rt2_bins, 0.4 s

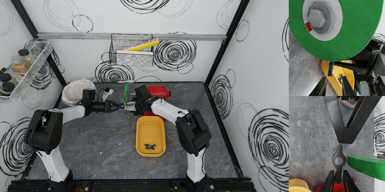R 401 12 138, 39 54 -75, 87 6 50, 17. L 394 79 157, 18 -94 -29, -46 -34 82, 26. Camera -133 -55 883, 64 -1 -76, -1 -100 1

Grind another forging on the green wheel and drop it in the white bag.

0 128 127 129 128 128 128 255 129 121 126 128 128 128 180
